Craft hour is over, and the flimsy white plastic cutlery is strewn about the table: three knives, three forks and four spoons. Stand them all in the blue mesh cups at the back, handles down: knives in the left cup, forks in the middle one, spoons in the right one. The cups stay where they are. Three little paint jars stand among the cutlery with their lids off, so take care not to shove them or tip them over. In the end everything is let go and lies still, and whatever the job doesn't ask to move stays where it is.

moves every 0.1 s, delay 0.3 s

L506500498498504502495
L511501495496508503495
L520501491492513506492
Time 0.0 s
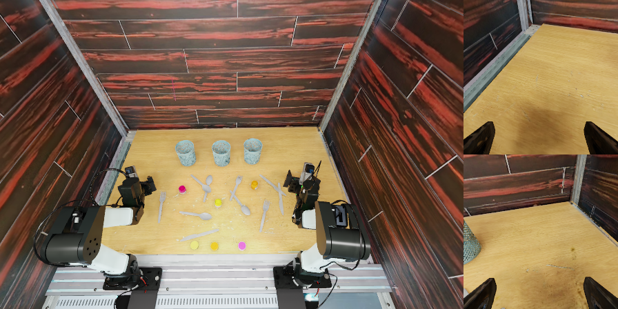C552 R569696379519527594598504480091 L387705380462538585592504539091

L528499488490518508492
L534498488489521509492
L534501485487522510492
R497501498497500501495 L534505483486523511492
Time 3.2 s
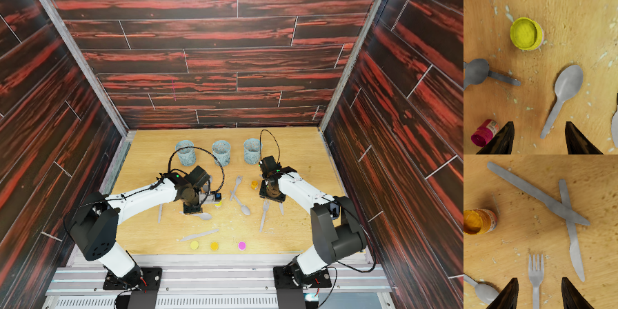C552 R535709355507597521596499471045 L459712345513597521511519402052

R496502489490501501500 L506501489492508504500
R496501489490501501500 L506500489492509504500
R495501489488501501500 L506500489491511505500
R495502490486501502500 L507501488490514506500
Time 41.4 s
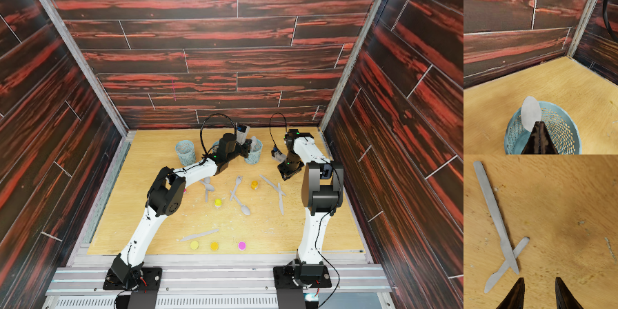C552 R558709378503600500582498558032 L522688422564521574577483439000

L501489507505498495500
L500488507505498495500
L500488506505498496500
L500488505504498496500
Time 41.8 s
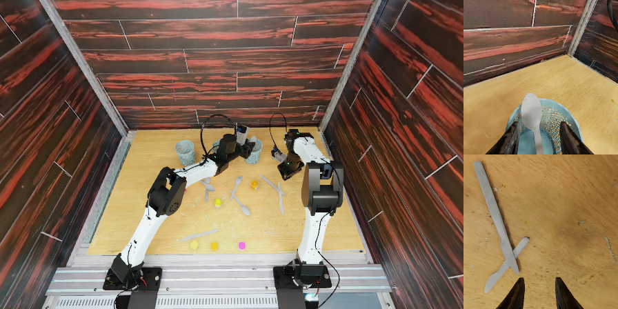C552 R558709378503600500582498558032 L522690422563522574577483439042

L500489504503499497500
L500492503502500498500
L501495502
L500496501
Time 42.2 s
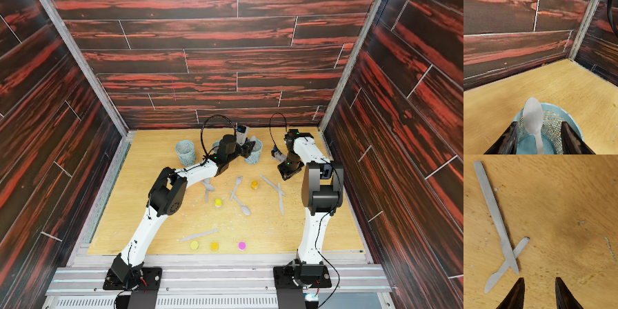C552 R558709378503600500582498558032 L522688423563518576578483440043

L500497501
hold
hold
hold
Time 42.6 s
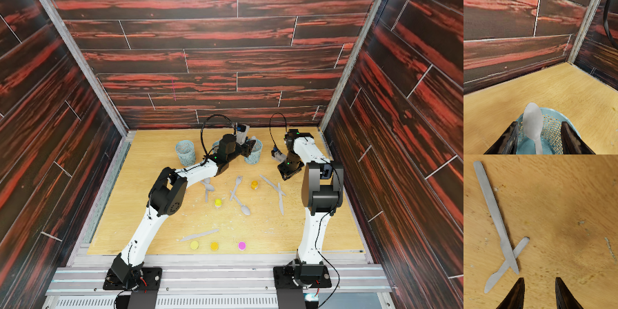C552 R558709378503600500582498558032 L522687423563516576578483439043

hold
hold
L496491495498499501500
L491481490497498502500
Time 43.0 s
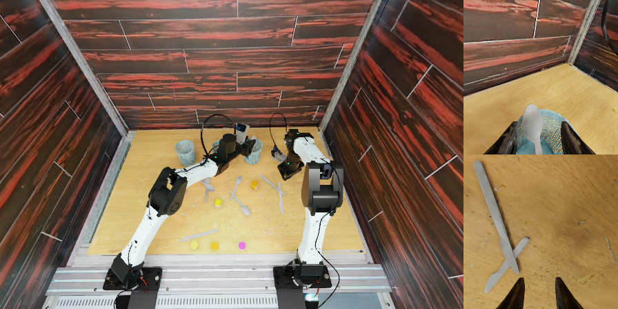C552 R558709378503600500582498558032 L522686424563515576578483439043

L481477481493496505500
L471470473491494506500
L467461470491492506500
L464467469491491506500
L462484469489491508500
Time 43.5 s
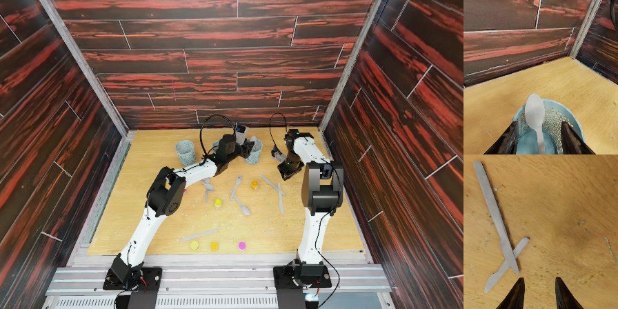C552 R558709378503600500582498558032 L520689421561523576579483442043

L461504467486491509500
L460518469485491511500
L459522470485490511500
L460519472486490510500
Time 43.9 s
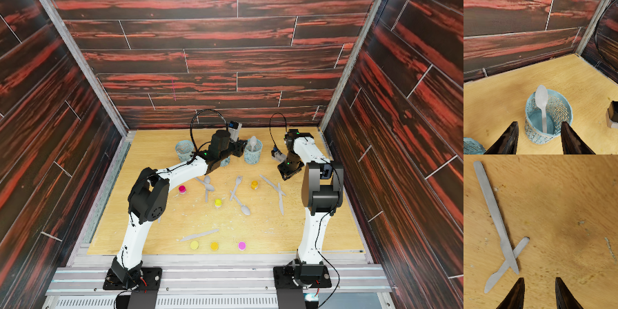C552 R558709378503600500582498558032 L509679414554532578584483449043

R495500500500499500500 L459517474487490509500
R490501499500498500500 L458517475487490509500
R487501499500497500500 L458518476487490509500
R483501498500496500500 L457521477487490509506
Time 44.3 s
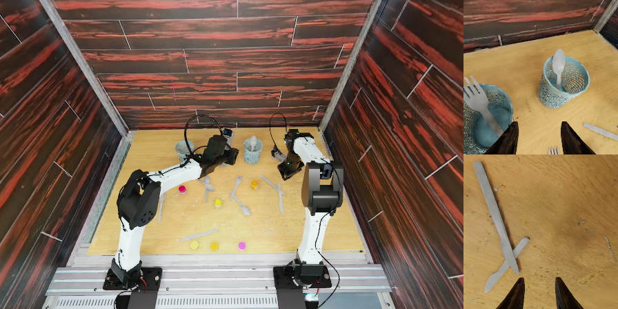C552 R558709378503600500582498558032 L499689406543549575590485459043

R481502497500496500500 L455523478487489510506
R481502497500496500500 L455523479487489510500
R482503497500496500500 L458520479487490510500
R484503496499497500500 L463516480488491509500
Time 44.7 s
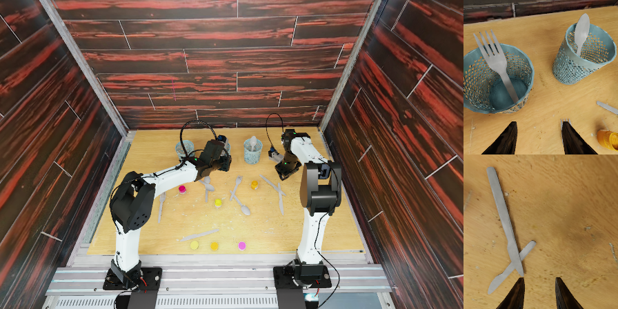C552 R554709378503600500579498561032 L489697399533562571594488467047

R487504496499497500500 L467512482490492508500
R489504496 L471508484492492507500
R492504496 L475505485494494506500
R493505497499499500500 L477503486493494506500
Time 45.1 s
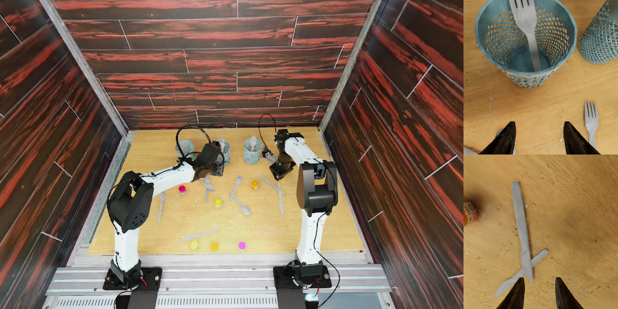C552 R548710378503600500576498565032 L480705395522573565597493476049

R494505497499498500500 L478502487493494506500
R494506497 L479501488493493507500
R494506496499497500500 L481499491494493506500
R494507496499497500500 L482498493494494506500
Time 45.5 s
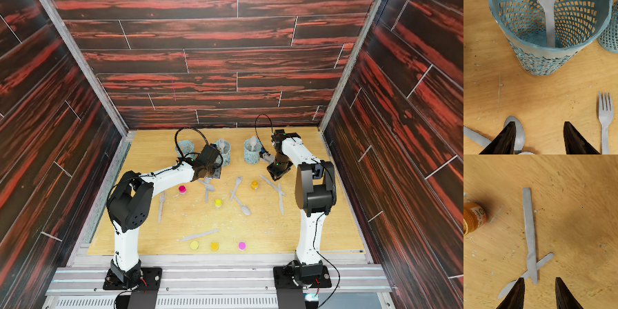C552 R546710378503600501575497567032 L475709392515578560598496480049

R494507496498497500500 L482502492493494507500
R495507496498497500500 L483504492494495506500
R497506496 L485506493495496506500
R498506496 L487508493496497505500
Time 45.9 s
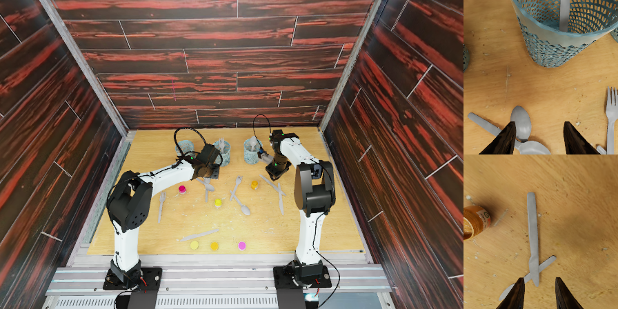C552 R544710378503600501574497568032 L473709391510581557599498485049

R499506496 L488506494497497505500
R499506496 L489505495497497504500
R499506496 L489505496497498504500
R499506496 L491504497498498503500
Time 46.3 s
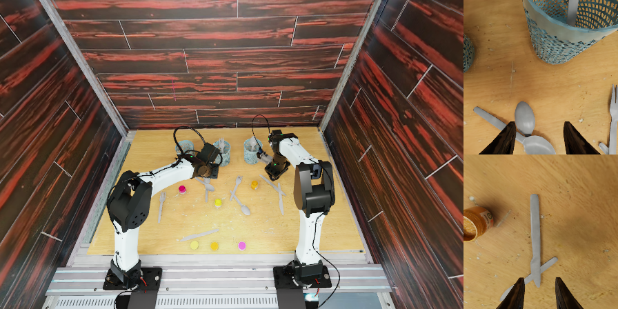C552 R543710378503600501573497568032 L471709390508583555599500486049

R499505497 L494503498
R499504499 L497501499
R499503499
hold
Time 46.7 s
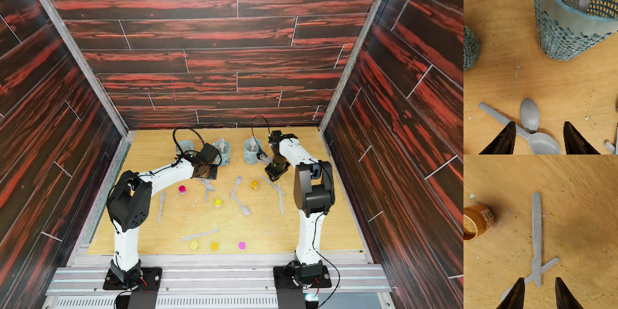C552 R543711377503600500572498569032 L469710389505584554599502488049

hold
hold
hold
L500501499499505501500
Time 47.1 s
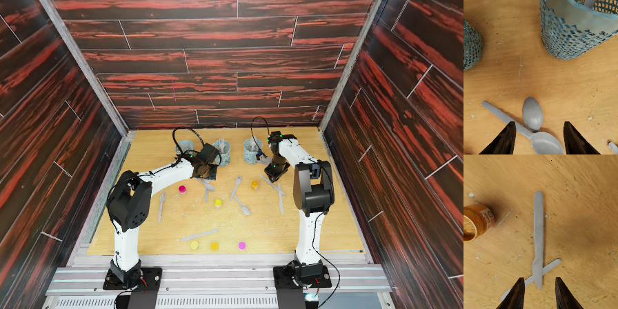C552 R543711377503600499572498570032 L468710389503584553599503489049

L499501500499510502500
L497501499498517504495
L496502499497522506495
L496502498497527507492
L497501496496529507492
L498500495496530507492
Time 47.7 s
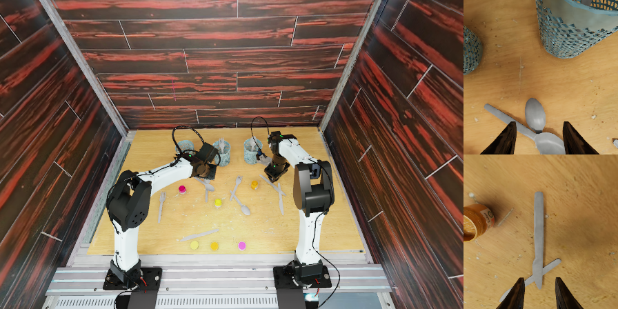C552 R543711377503600500572498570032 L467710389505585553598506482046

L499499495496531506493
R499505500 L500498497496531506495
R499510500 L501497498497532506500
R499515499 L501498498497532506500
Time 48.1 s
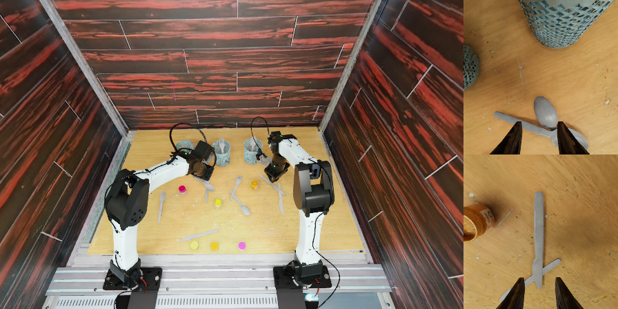C552 R543711377503600500572498570032 L464712389510588547591512459035

R499517500 L500500496496532506500
R499517501 L499501495495532506500
R498516503 L499501495495531506500
R499515503502501500500 L499501494495531506500
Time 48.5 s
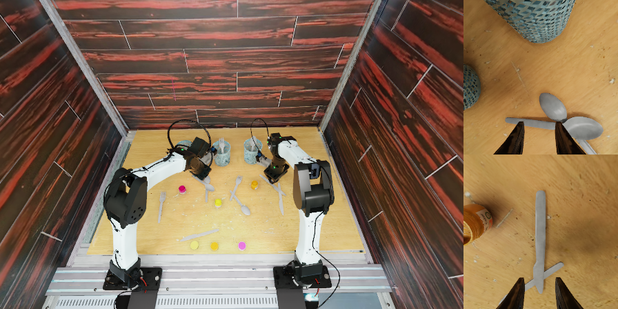C552 R543714376503600499572499570032 L462711389515590542576517437032

R499515503 L499501493495531506500
R499513503 L499501493495532505500
R499511503 L498501493495532505500
R500510503 L498501493494531505500
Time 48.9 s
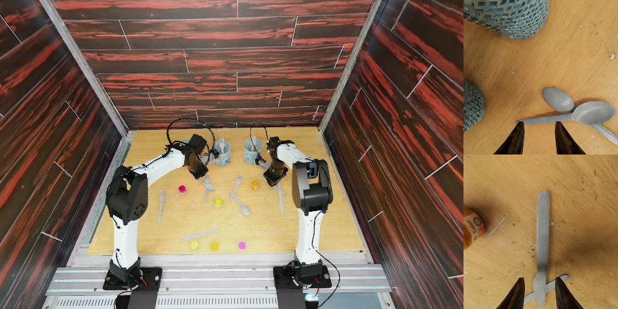C552 R543719375503600499571499570032 L460712389518592534555519419032

R500509503 L498501492494531505500
R500507502 L498501492494531505500
R500504502 L497501491494531505500
R500504502 L497501491493531506500
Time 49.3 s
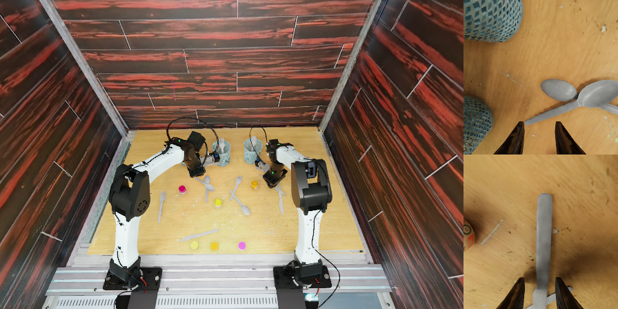C552 R542723376503600500571498570032 L458712389519595526530519407032

R500504502 L497502490493531505500
R500504502500502500495 L496502490493531506500
R500504502500502500495 L495503488493531506500
R500504501500501500492 L494503490493530506500
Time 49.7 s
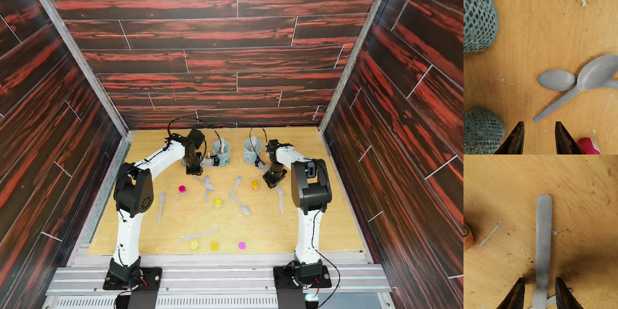C552 R542723376503600500571498570032 L456712389517597518503518402032

R500504500500501500492 L494503490493530506500
R500504500499501500492 L493503491493530507500
R499504498499501500492 L493503490493530507500
R500504498499501500492 L493503489492530507500
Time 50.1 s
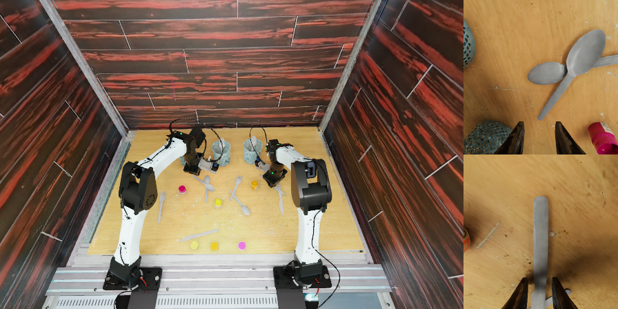C552 R543723376503600501572497570024 L455713388514598510475513404032

R500504498499501500493 L494503489492529508500
R500504497498500500495 L496502489493522505500
R500504497498500500495 L497502488494514503500
R500504497498500500495 L498501488494508501500
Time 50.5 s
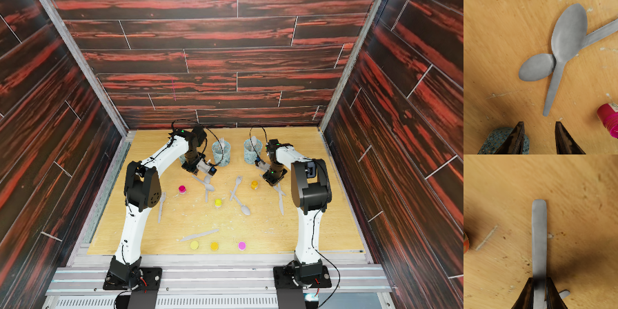C552 R543723377503600501572497569012 L453713389509599504450508414032

R500504497498500500495 L500501489495505500500
R500504497498500500506 L501501490495504500500
R500504497 L502501491496504500500
R500504497 L502501492496503500500
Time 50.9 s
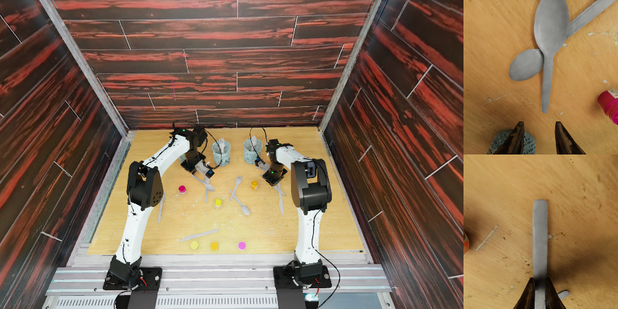C552 R542723377503600501572497569011 L451713388506600501440504420032

R500504497 L502501495497501499500
R500504497 L502501497
R500504497 L502500498
R500504497 L502500499
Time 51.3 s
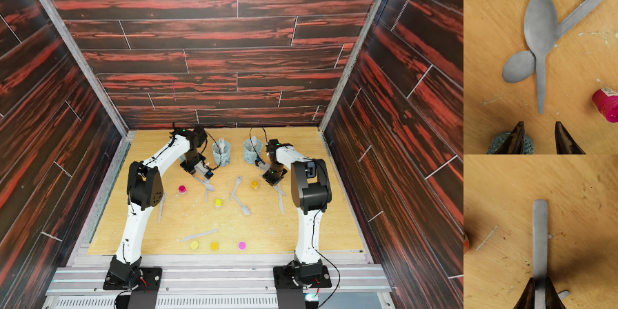C552 R542723377503600501572497569011 L450713387504600499437502422032

R500504497
R500504497
R500504497
R500504497
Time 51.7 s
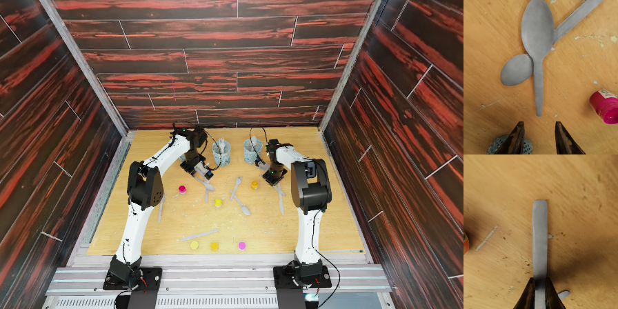C552 R542723377503600501572497569011 L451713386505600497437501422032

R500504497
R498493494 L501505500
R496482492 L502510499
R488473484499498500500 L502514498501500500495
R481464477500496500500 L501516497500499500495
R479457474501495500500 L502513498501499500495
R478455472503494501500 L503509501
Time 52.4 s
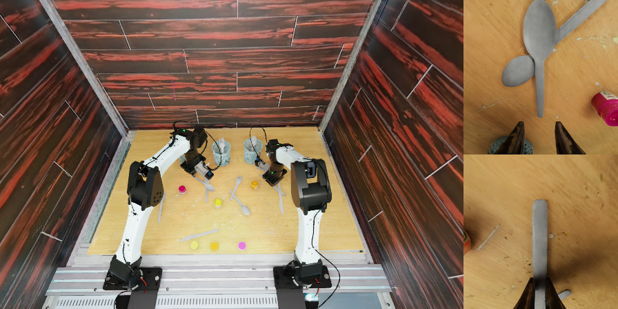C552 R542723376503600500572498569011 L451715386506600497437501422031

R478458470503494501500 L503509500
R478465467502493500500 L503508499
R476471466502492500500 L503508499
R475474466503492500500 L503508499
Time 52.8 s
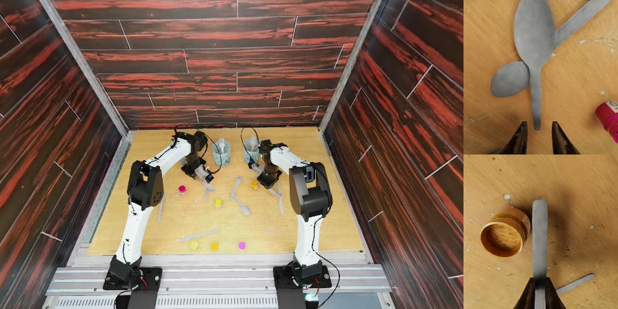C552 R534716368503600499567499574011 L451719385505600496437500422025

R477476467503493501500 L503508500
R477478468503493501500 L502508500
R476481468504493501500 L502507499
R476484468504493501500 L502508498
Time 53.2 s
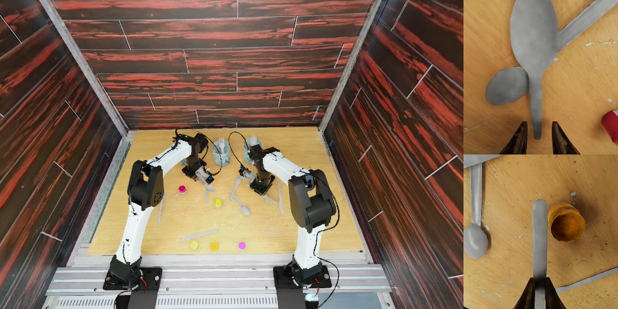C552 R525711357504600498558500581011 L451722385505600496437500422025

R475487468504493501500 L501508498
R475490471504493502500 L502508498
R476492473505493502500 L501509498
R476498475505492503500 L501508497
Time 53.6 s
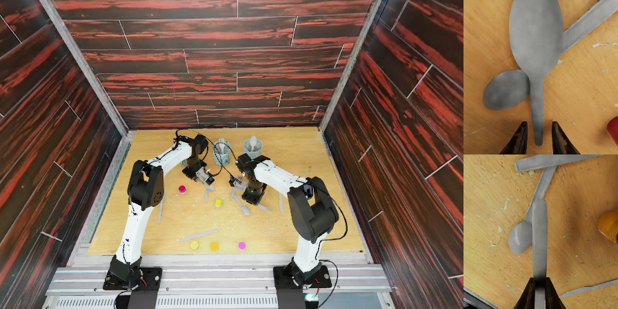C552 R516710346504600497549500587011 L451724385506600497437501422025

R475501477506492503500 L501506497
R480500485506494504500 L501506497
R483501490506493504500 L501506497
R485502495506492504500 L501506497
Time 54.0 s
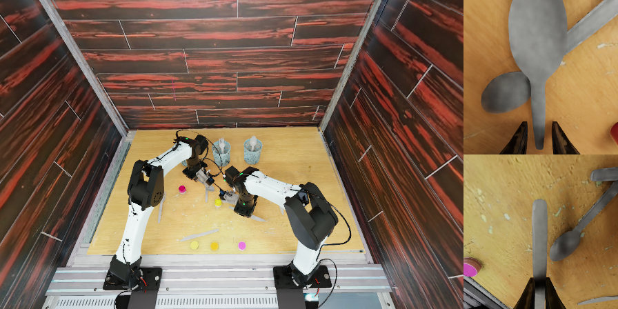C552 R508713334506600497539501592011 L451725386506600497437502422025

R489500498505493504500 L501506497
R492502502505496504500 L501506497500499501495
R496505505504497503500 L501506498500499500495
R498505506504498503500 L500506497499499501492
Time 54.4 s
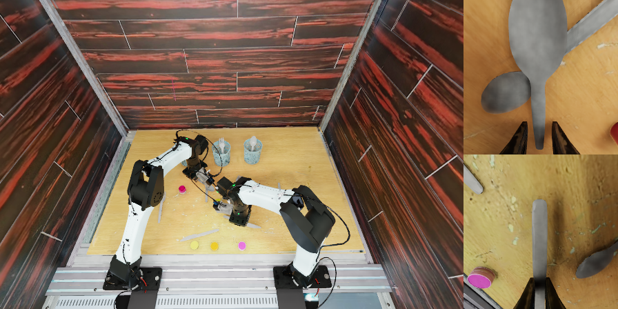C552 R503717328505600498531500595011 L451725386506600497437502422025

R498505506504498502500 L500506496499499501492
R498505506503498502500 L499505495499499501492
R498504506503499502500 L499505495498499501494
R498503506503499502500 L499506495498500501495
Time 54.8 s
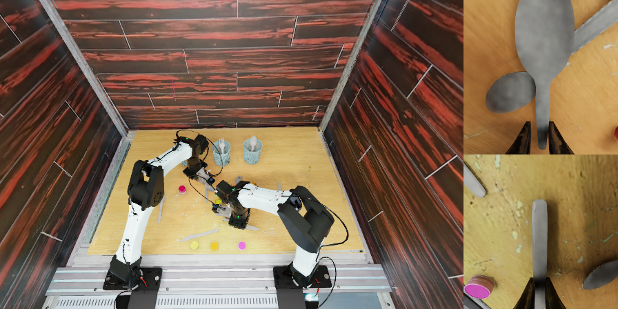C552 R503720328504600499529500596011 L452725386506600499438503422016

R498502505503499502500 L499505496498500501495
R498502505503499501500 L499505496498500501495
R499501505503499501500 L499505496498500501495
R499500504503499501518 L499505496498500501506
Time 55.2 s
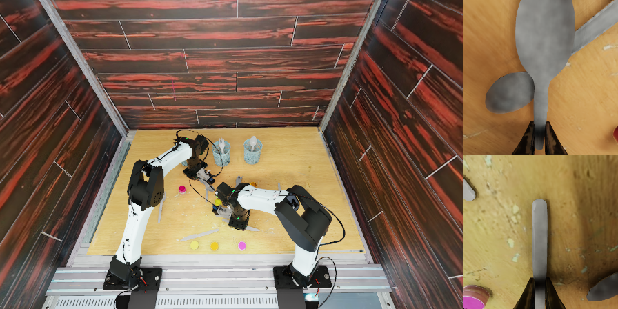C552 R503723328504600499529500596011 L452725386506600499438503422010

R500499504503499501518 L499506495
R500500506503499501512 L499505496
R500500509504499501500 L499505496
R500500509504499501500 L499505496
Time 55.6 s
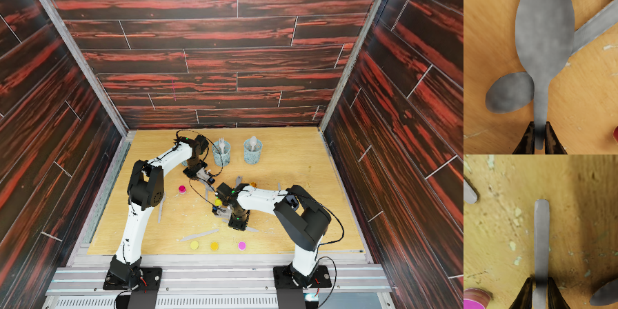C552 R502723327503600498529501596022 L452725386506600499438503422010

R500500509504499501500 L499505496
R500500509505499501500 L499505496
R500500509505499501500 L499505496
R501500509504499501500 L499505496
R500500509504499501500 L499505496
R500500509505499501500 L499505496
R500500509505499501500 L499505496
R501500509505499501500 L499505496
R500500509504499501500 L499505496
R500500509504499501500 L498498495
R500500509505499501500 L498491494
R500500509504499501500 L494480487498495501500
R500500509504499501500 L490470480498490501500
R500500509504499501500 L485465471499482501500
R500500509505499501500 L482460468501477500500
R503491510505499501500 L482461470504473499500
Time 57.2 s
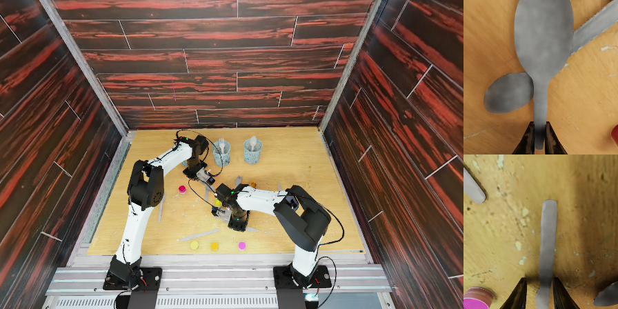C552 R502723326503600498528501596028 L451725385506600498440502420010

R505482512505499501500 L483465473506471498500
R514471516504502500500 L482474474507470498500
R522460520505505501500 L483481475507469498500
R517461519506504501500 L490483488507477498500
